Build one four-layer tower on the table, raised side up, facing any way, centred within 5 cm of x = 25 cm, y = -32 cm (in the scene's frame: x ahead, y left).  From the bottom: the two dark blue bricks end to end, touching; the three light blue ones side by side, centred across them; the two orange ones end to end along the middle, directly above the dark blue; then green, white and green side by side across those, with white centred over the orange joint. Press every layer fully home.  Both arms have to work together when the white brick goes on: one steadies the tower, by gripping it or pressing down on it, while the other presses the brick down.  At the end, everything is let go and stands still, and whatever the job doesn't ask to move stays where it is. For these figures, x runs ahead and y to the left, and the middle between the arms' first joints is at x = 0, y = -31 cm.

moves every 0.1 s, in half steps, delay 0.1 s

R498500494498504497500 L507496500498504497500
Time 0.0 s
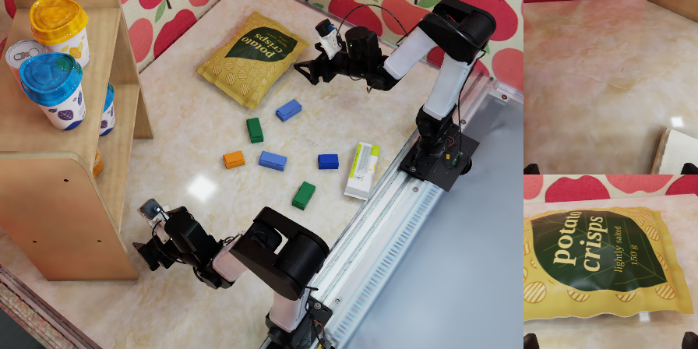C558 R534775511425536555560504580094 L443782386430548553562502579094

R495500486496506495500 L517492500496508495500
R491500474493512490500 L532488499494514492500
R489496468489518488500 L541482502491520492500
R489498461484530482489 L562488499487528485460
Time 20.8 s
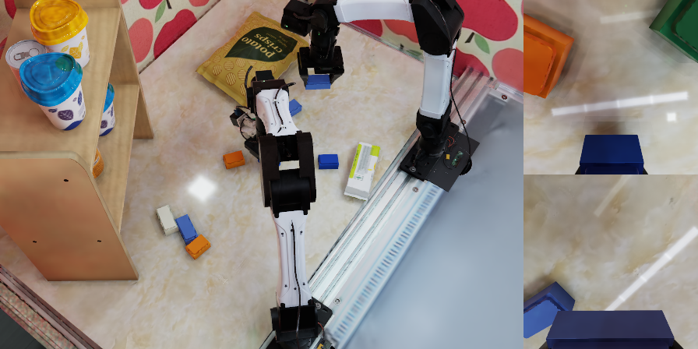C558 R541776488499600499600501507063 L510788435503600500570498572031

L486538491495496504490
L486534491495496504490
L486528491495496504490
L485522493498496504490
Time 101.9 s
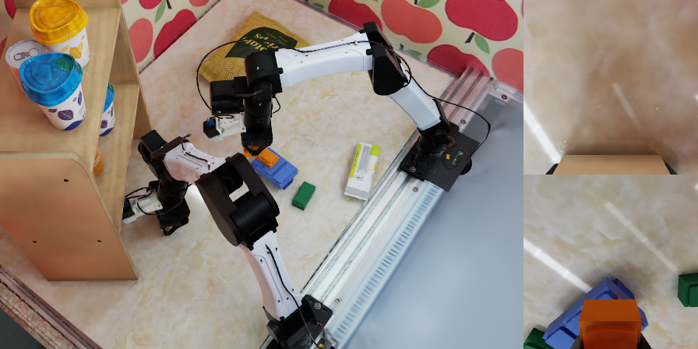C558 R502771433493600499494501600031 L448793396473595486460502592063

R521474485503562515490
R522474486502562513490
R524472485502562516490
R524470485502564516490
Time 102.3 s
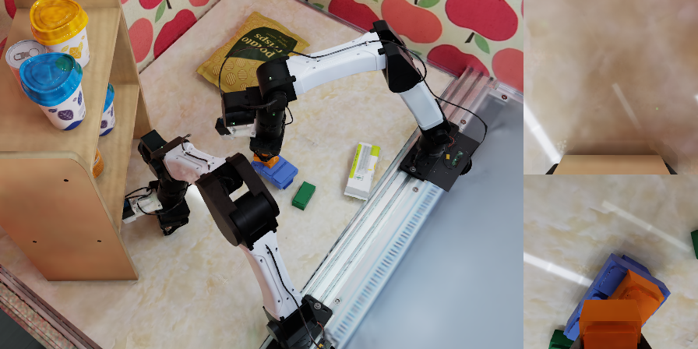C558 R508772430494600502521499598031 L448793396473595486460502592063

R525470487503564515490
R524472485503562515490
R525478487502558513490
R515476494504542512490
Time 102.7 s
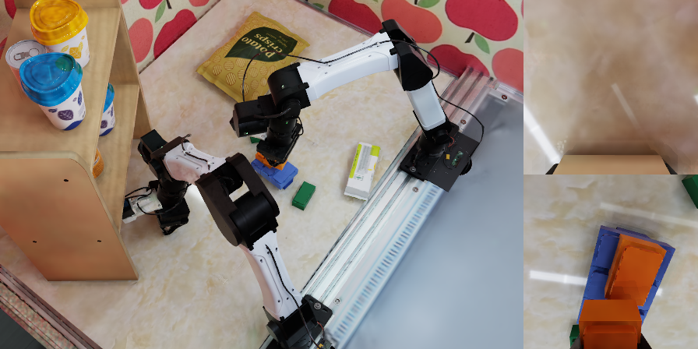C558 R514773427494600506547498588031 L448793396473595487460501592063

R510480497502534513490
R504482499502526513490
R509486498504522512490
R503482498504518512490
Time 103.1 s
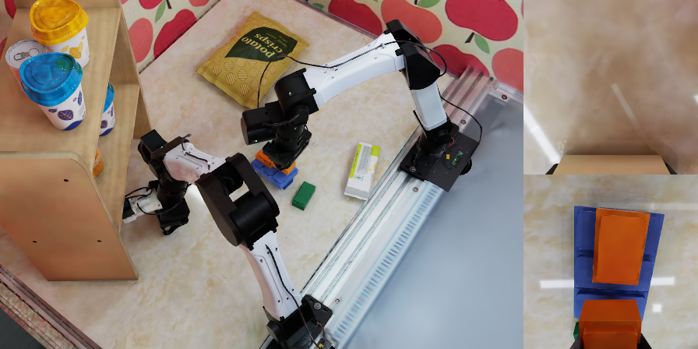C558 R518774425495600507561497579031 L448793396473595487460501592063

R499484498502512513490
R496484501502510513490
R492486503502506513490
R490484500504506512490
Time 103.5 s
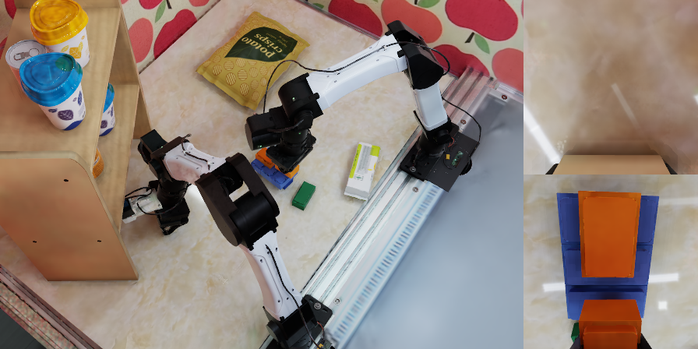C558 R520777425495600508565497576031 L448793396473595487460501592063

R488480501504504512490
R488476501503502510490
R490476503503502510490
R491476504503502510490
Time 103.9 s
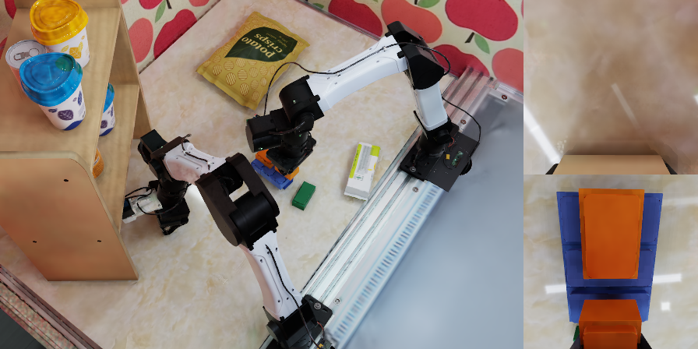C558 R520777424494600508566498575031 L448793396473595487460501592063

R492476506503502510490
R492476506504502509490
R492476503503500508490
R494482502502500506490
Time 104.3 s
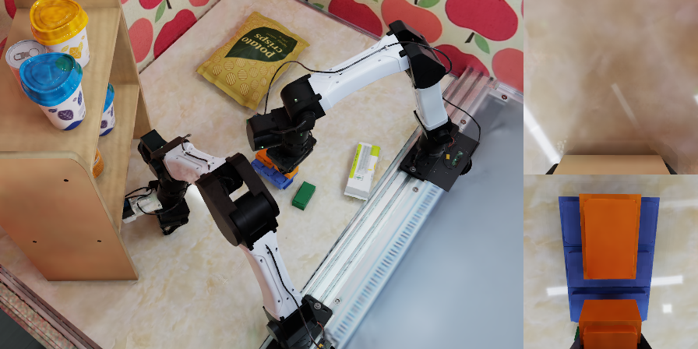C558 R520776424492599508566499575031 L448793396473595487460501592063

R496488501
R496492501
R496494501
R496496498
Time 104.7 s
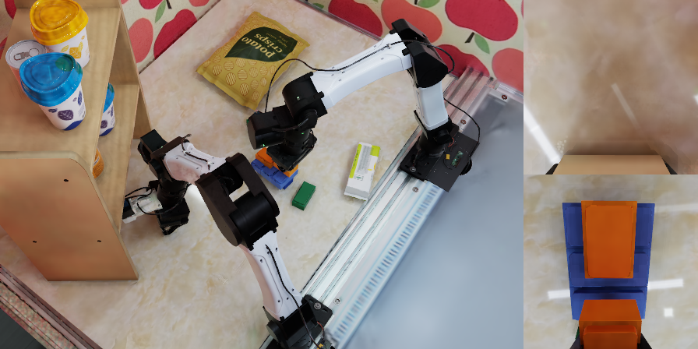C558 R519775425491599509566499575031 L448793396473595487460501592063

R497496500
hold
hold
hold
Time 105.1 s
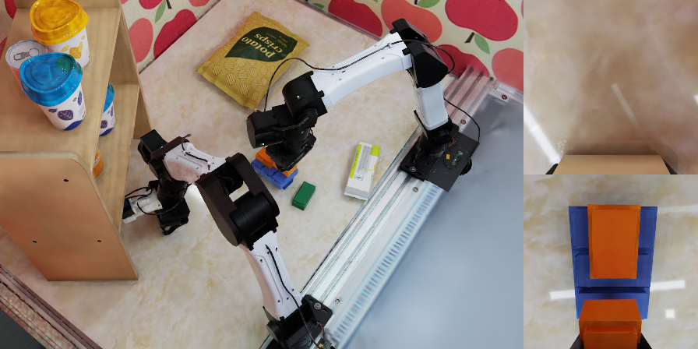C558 R519774425490599509566500575031 L448793396473595487460501592063

hold
R501508504
R500514510500502500490
R500524507
R502530506
R502534506
R499532506
R498530504
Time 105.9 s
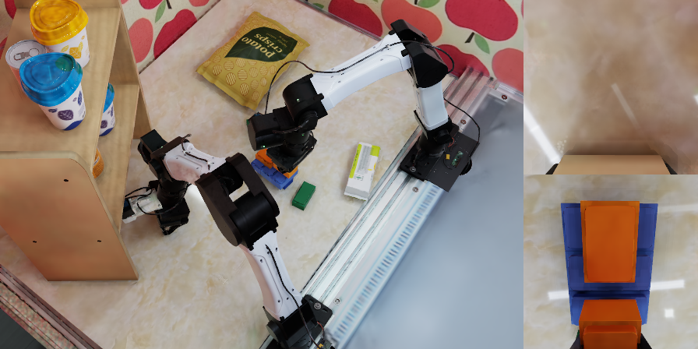C558 R519777425490599509566500575031 L448793396473595487460501592063

R495528506
R494526509
R494524512
R493524515
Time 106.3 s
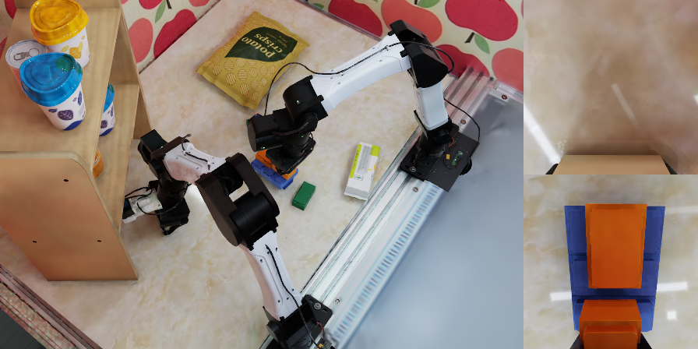C558 R518778425488599509566501575031 L448793396473595487460501592063

R496526515
R497526512
R497526510
R499526508
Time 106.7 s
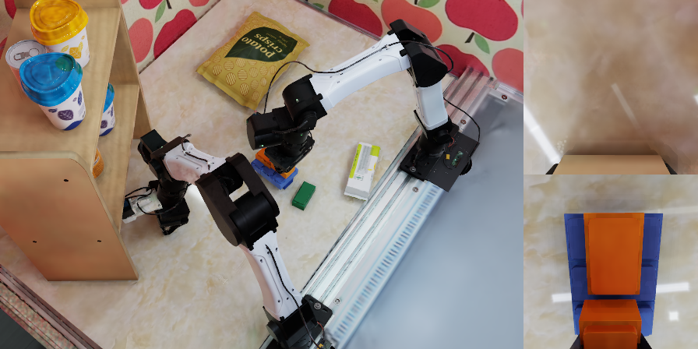C558 R518778425488599509567502574031 L448793396473595487460501592063

R499526508
R499526508
R502526509501500494490
R505524506501500494490
R505514504
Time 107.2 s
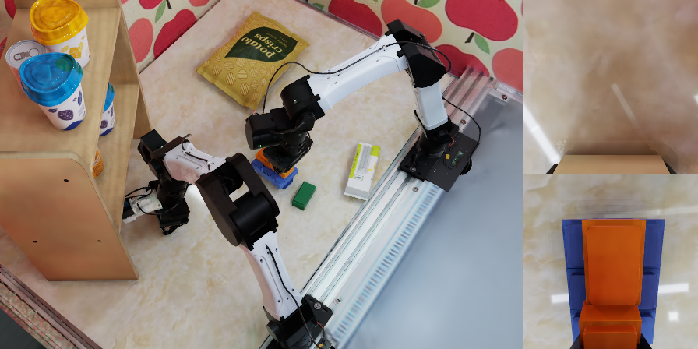C558 R517780426489599509567501574031 L448793396473595487460501592063

R502504499
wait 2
R502502493
R505504489
R505504489
R506504491
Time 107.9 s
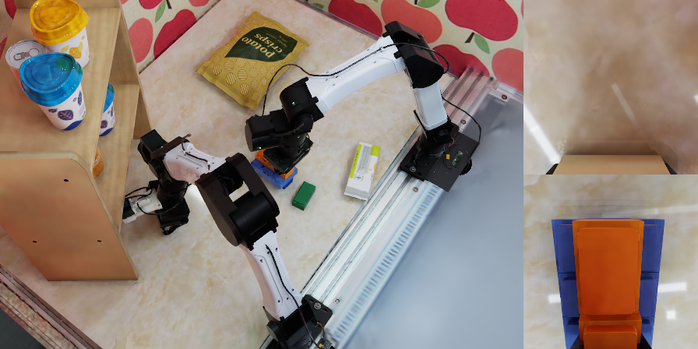C558 R517781427490599509567500574031 L448793396473595487460501592063

R504504495
R504504495
R505504494
R505504494
R504504495
R504502495
R505502496
R505502496
R505502496
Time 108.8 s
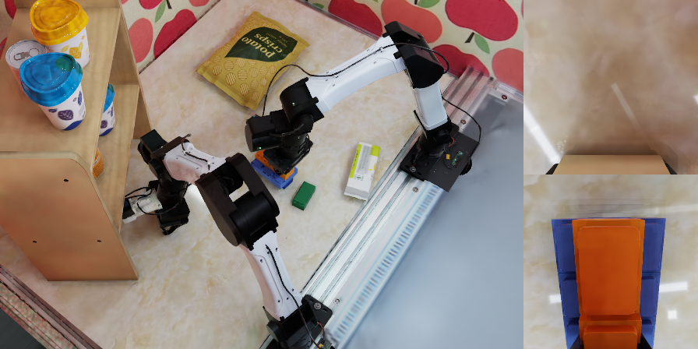C558 R517781426489599509567500574031 L448793396473595487460501592063

R505502496
R503502498
R503502498
R503502498
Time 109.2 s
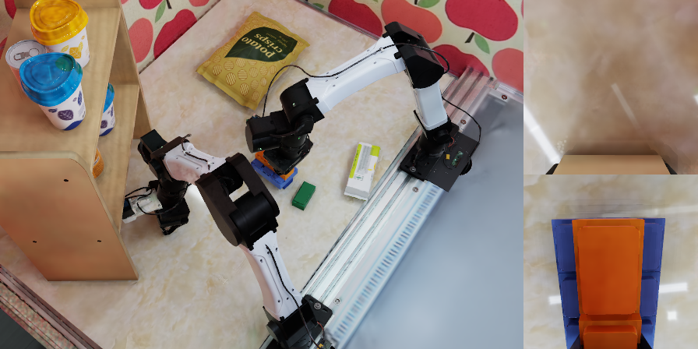C558 R517781426489599510567500574031 L448793396473595487460501592063

R503502498
R503502498
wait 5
R507512500501498494490
R511520502501498492490
R518534504502498486490
R525546504503498483490
R536562506505498476490
R546574508506498471490
R544568510504498472490
R540562508505498474490
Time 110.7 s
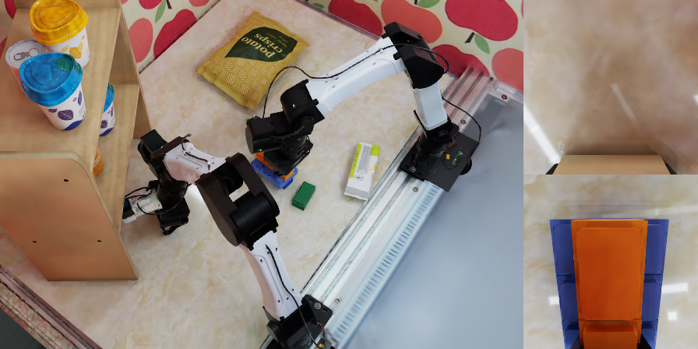C558 R517782426489599510567500574031 L448793396473595487460501592063

R520532503502498486490
R500502500500498497490
R503506500
R503508500
R503508500
R503508500
R503508500
R503508500
R503508500
R503508500
R503508500
R503508500
R503508500
R503508500
R503508500
R503502500500500497533
R500496500500500500533
R500492500500498500523
R492478506
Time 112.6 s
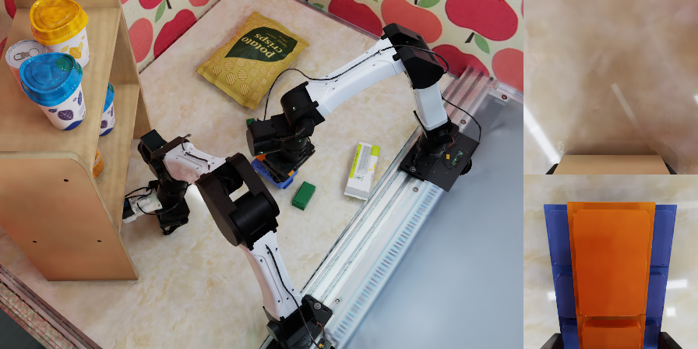C558 R519784425491599508567500575062 L448793396473595487460501592063

R487468509504500505500
R485460511505502506500
R484440509503502508500
R480422507503500510500
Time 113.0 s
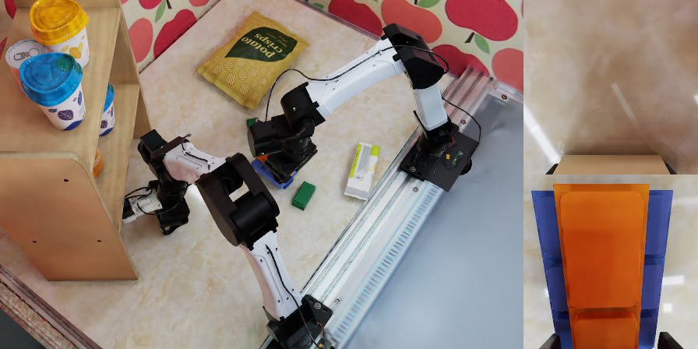C558 R520783425494599508566498575063 L448793396473595487460501592063

R487418502504498512500 L504488502
R498422497504498512500 L507478502
R515442484505492514500 L523464511500508500490
R524454475507488517500 L537450520503516500490
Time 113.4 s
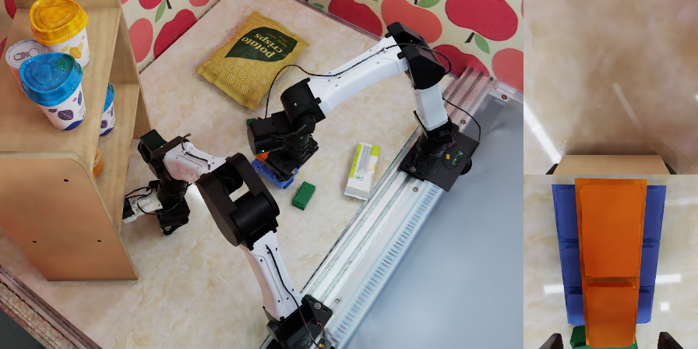C558 R521778423494600508565498576063 L448792396473595486460502592063

R533478471509482523500 L554454530503526500490
R532498469512478526500 L564466533500532500490
R507494482509484526500 L549486519498526497490
R487490485507488530500 L550502510495526496490
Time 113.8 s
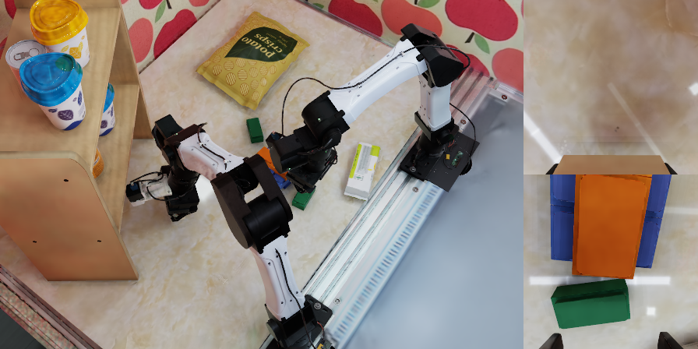C558 R533781417494599511555495583063 L455784402470595493471498596063

R478488487504488532500 L550504510495528496490
R480488493504490529500 L563504518496532498490
R476480491503490528500 L570500531499534498490
R465472493502494526500 L556504526499526498490
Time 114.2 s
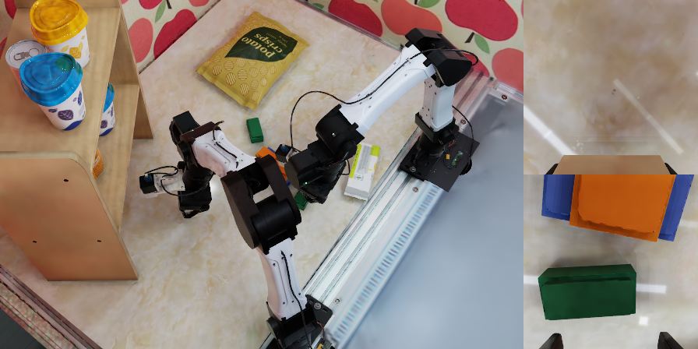C558 R537785414489599512549495587063 L463784404470595494485501599063

R461466501501498524500 L541518519499518498490
R464462504501500522500 L529528513500512500490
R465462506500500520500 L523530508500508500490
R468462506501500519500 L516532508500506500490
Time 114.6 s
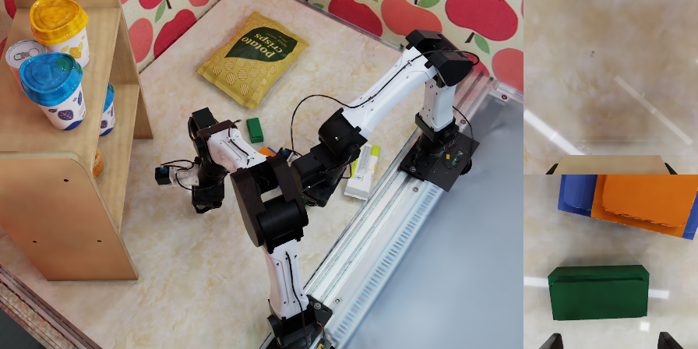C558 R536786413486598512548496588063 L470785407470595496494502600063

R469462508501500519500 L508530507
R473466507502500516500 L504532505
R478476504501500512500 L504536499
R483486500500500507500 L504534499
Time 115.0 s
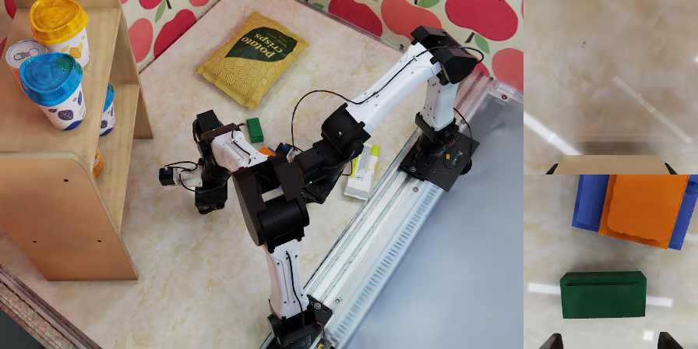C558 R534783413480597512548499588063 L471787408469595498495500600063

R489494498 L504538499
R493496498 L504540499
L506540498
L506538495495502496490
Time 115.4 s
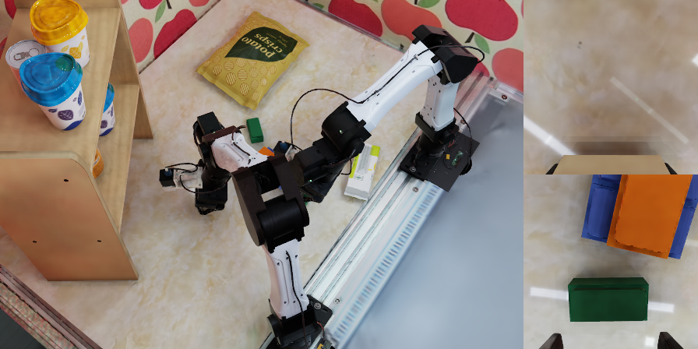C558 R533781413478597513547500588063 L471789408469595500495499600063

L506534495495502496490
L506532495495502496490
L506530495495502496490
L506530495495502496490
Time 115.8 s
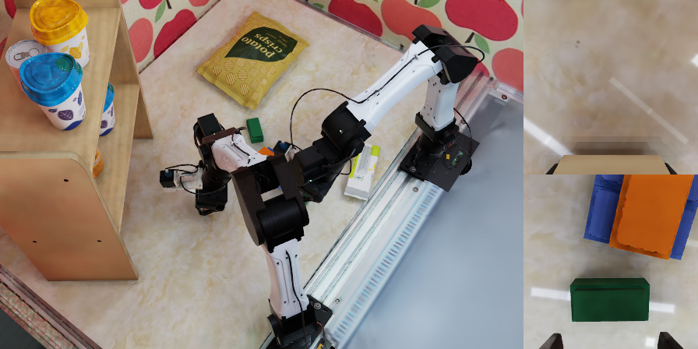C558 R533781413477597512547500588063 L471790408469595500495499600063

L506526495495502496490
L504516499
L503504500
hold
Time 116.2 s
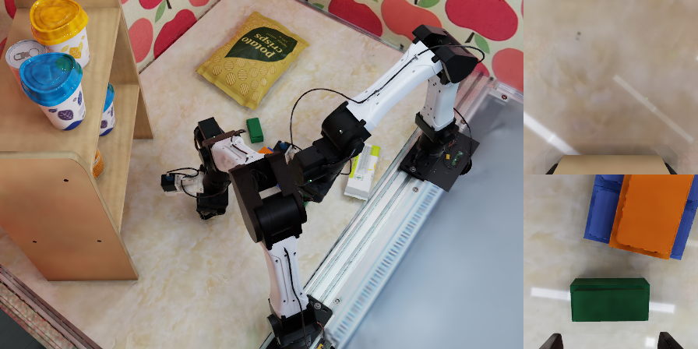C558 R533781413477597512547500588063 L471793407470595498496501600063

hold
R500508500499500498520 L500500500500500500531
R498516501499500498519 L500500500500500500531
R494534502499498498510 L500496497500500500522
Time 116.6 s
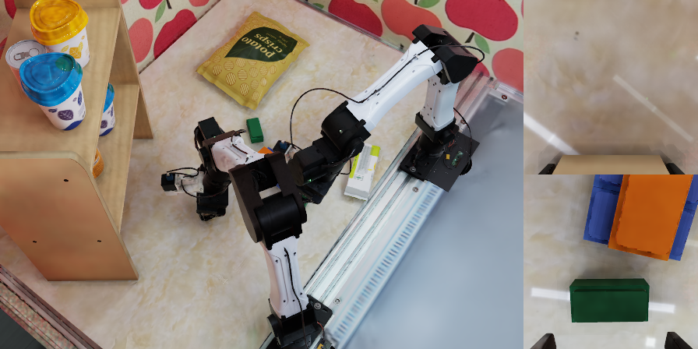C558 R532781413477597512548500588077 L471793408470595498496501600082

R495552504 L500492497
R498564507 L500482497
R502572509502498493500 L500474497
R504560505502498493500 L499458498
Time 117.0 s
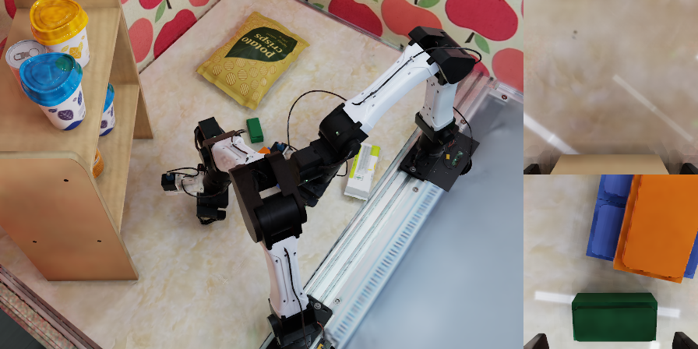C558 R530785414476596512548502588081 L472793408470596498496501600092

R504546502501498494500 L497446502502500499500
R504536502 L496438505503500498500
R510532503502498493500 L495446504
R514532505504498492500 L497450500504498492500
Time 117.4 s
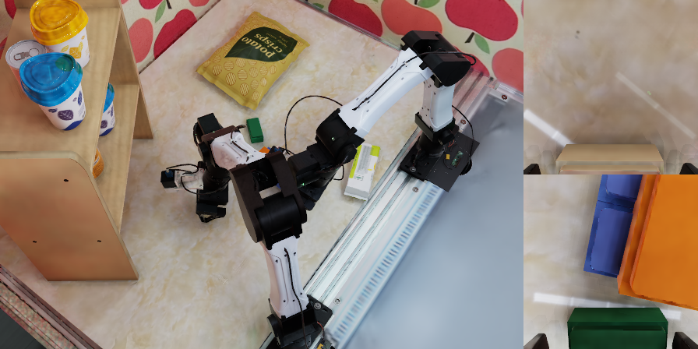C558 R529788414475596511548502588081 L472790408472596497497502600092

R516532505504498492500 L498450497505498486500
R518530507504498492500 L497446500505498484500
R518528507504498492500 L496454498506498488500
R518528507504498492500 L502462496503500480500
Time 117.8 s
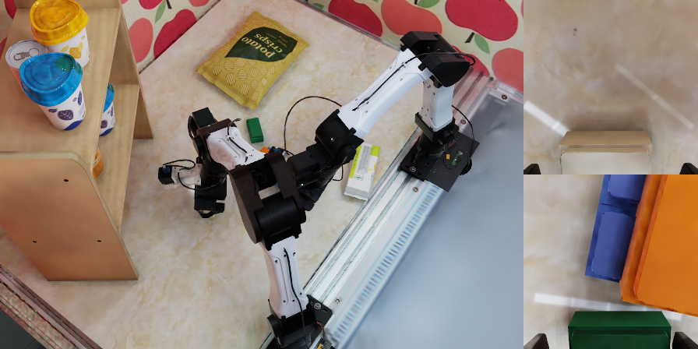C558 R528789414475596511548503588081 L472787409478598498497502600092

R514524505504498492500 L506466495501500472500
R508514501 L503468498502500469500
R504506499 L506482495502500469500
L512496489497500472500
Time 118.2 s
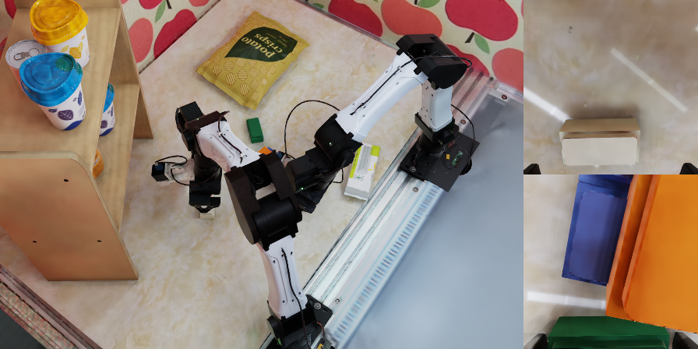C558 R530792415478597513547499588081 L472782410489599500498499600092

L513498488498500477500
L506492495499500486500
L502488496501498492500
L498488497
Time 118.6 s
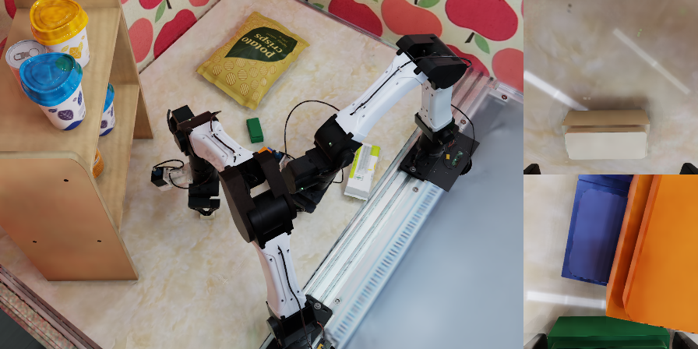C558 R530792415478597513547499588081 L474784409500600499498501600092

L495488496
L495488496
L493488498
L496492498
